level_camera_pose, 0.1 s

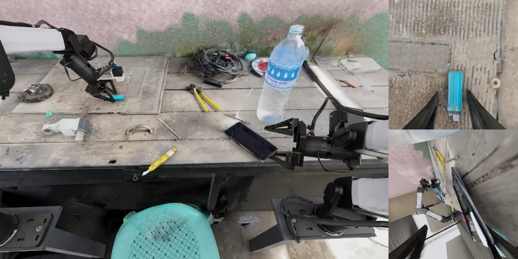R 225 418 301, -86 35 38, 22 91 -34, 91. L -331 461 565, 43 90 5, 8 1 -100, 46. Camera 483, 0 77 64, 100 -1 0
R556604325414535538522591466091 L417615391543590505508501400046

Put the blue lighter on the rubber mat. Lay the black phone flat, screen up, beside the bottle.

R556604325415535538523591466092 L416612391543590504508501400046
